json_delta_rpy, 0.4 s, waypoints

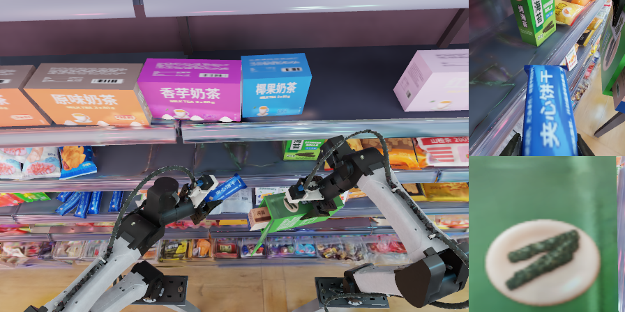R 192 -134 128, -12 60 -79, 96 27 6, 70. L 221 109 133, 53 -72 -44, -83 -56 -9, 45. Camera -123 33 837, 57 2 -82, 1 -100 -2

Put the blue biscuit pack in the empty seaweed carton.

{"right": {"position": {"x": 0.1, "y": 0.2, "z": 0.2}, "rotation": {"roll": 0.1, "pitch": 0.3, "yaw": -0.3}, "grip": 0.74}, "left": {"position": {"x": -87.5, "y": -7.9, "z": 34.0}, "rotation": {"roll": 3.8, "pitch": 5.1, "yaw": -20.1}}}
